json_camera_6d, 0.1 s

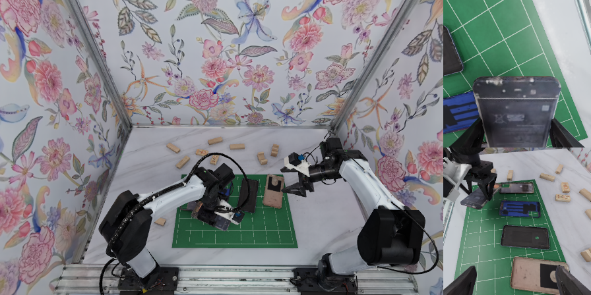R 228 118 805, -82 28 50, 14 -75 65, 83. L -18 256 831, 17 68 71, -45 69 -56, 71. Camera 897, 0 -64 -77
{"right": {"position": [0.228, 0.118, 0.805], "rotation": [-0.562, -0.597, -0.573, 0.139, -0.751, 0.646], "gripper": 0.083}, "left": {"position": [-0.018, 0.256, 0.831], "rotation": [0.875, 0.228, -0.426, -0.453, 0.693, -0.560], "gripper": 0.071}}

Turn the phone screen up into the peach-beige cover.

{"right": {"position": [0.197, 0.129, 0.810], "rotation": [-0.290, -0.757, -0.586, 0.091, -0.631, 0.770], "gripper": 0.082}, "left": {"position": [-0.009, 0.207, 0.806], "rotation": [0.796, -0.157, -0.584, -0.314, 0.719, -0.620], "gripper": 0.065}}
